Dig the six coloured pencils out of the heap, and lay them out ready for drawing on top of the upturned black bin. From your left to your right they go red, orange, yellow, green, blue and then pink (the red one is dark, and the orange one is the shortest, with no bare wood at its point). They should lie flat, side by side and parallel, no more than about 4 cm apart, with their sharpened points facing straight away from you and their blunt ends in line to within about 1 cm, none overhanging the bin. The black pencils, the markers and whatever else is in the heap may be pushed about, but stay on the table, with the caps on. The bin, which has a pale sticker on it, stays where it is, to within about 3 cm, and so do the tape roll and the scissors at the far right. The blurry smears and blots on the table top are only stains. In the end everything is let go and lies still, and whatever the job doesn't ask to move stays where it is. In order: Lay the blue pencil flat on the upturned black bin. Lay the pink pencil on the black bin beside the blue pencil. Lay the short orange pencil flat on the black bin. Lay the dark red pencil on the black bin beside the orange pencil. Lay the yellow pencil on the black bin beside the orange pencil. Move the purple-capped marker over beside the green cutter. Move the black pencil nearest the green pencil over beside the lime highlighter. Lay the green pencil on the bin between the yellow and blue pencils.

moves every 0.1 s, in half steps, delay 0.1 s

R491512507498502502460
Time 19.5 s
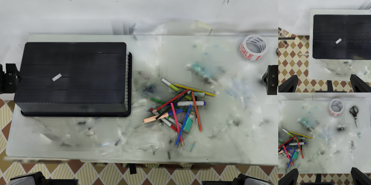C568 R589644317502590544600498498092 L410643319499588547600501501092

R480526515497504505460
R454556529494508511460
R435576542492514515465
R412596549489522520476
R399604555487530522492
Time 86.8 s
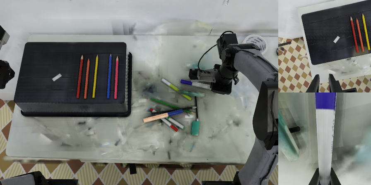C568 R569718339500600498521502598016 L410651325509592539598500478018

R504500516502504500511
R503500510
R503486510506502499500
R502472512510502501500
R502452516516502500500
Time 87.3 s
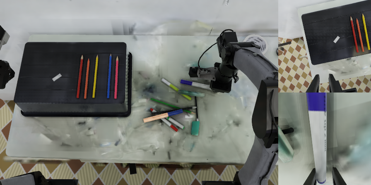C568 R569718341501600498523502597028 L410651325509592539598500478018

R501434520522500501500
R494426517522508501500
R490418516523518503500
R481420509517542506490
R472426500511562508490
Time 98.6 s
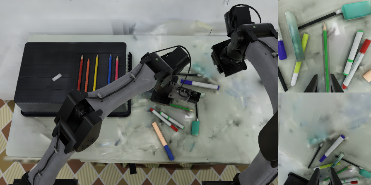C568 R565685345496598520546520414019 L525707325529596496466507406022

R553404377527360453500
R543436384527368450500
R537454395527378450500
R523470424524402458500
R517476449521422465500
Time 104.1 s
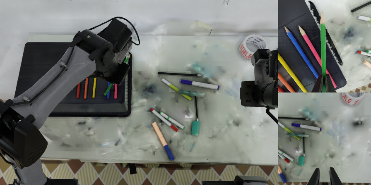C568 R577670317500592540600500500019 L477684336509598517592499460006

L440490519525426490494
L474488526523454493494
L490484530521474495494
L496472529519486495494
L495472523518492495494
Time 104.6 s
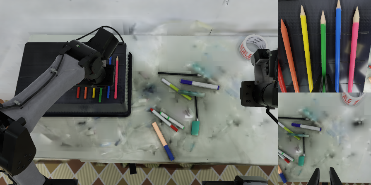C568 R577670317500592540600500500019 L467690336501598519600499496006

L497470521518496497494
L497470519516496498494
L499470518516498498494
L499470518516498498494
L498470516516498498494
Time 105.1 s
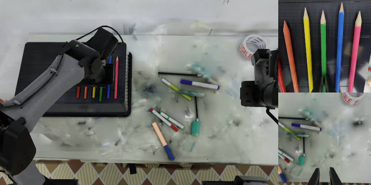C568 R577670317500592540600500500019 L467690337501598520600499498006

L498472510514500498494
L499476506510500499494
L498484502
L500494502
hold
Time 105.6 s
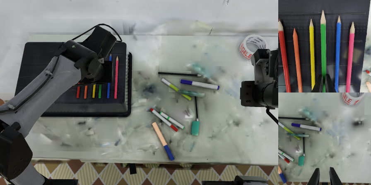C568 R577670317500592540600500500019 L466687338502596526600499499006

hold
L505504503
L505506507
L505506505
L505506505
L505506505
L505506505
L505506505
L505506503
L503506504
L503506504
L503516504494500501494
L503524504492500503494
L502526502492500503494
L500522498492500503494
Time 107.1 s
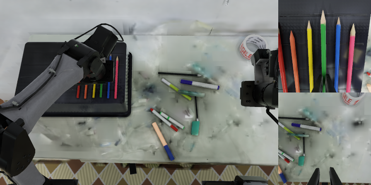C568 R577670317500592540600500500019 L467690339501597524600500499006

L499512496
L499506496
L499502496
hold
L499502496498500500514
L499502496498500500512
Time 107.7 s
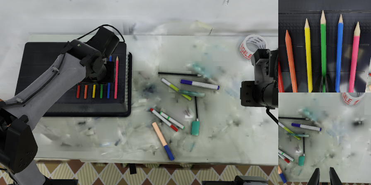C568 R577670317500592540600500500019 L467691339500597523600500499007

L499502496498500500509
hold
L500488498502500498500
L500474498505500495500
L499454496509500493500
L499436496515500490500
L497420494518500487500
L495406493522500487500
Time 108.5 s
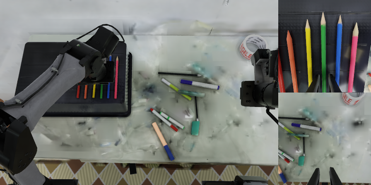C568 R577670317500592540600500500019 L467688340502597526600499499018

L471400484519500489500
L450400477513500492500
L420408463507500495500
L404416452503502495500
L419434445501506496500
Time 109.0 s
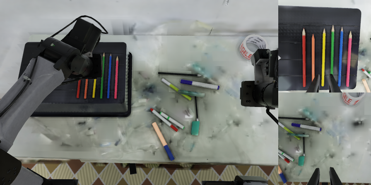C568 R577670317500592540600500500019 L456672338504593535600494502018

L441456446497508496500
L475482453496512499500
L492500463492510499500
L500504470493510497500
L500502474495508497500
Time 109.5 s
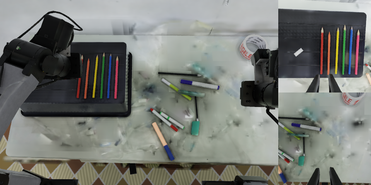C568 R577670317500592540600500500019 L449666335504593536600495501018

L501502478495506497500
L501502478495504497500
L499498482
L500496486
L499496492
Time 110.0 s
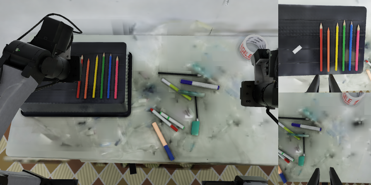C568 R577670317500592540600500500019 L449666332506594534600494499018

hold
hold
hold
hold
hold
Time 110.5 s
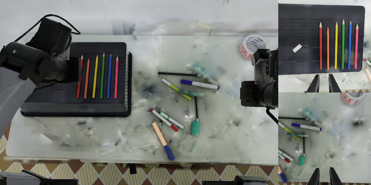C568 R577670317500592540600500500019 L449666331507594534600493498018

hold
hold
hold
hold
hold
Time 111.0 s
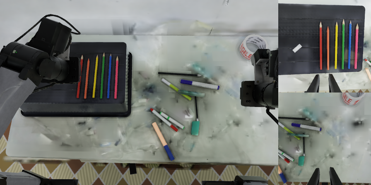C568 R577670317500592540600500500019 L449666331507594534600493498018

hold
hold
hold
hold
hold
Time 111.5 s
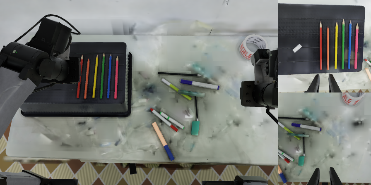C568 R577670317500592540600500500019 L449666331507594534600493498018

done
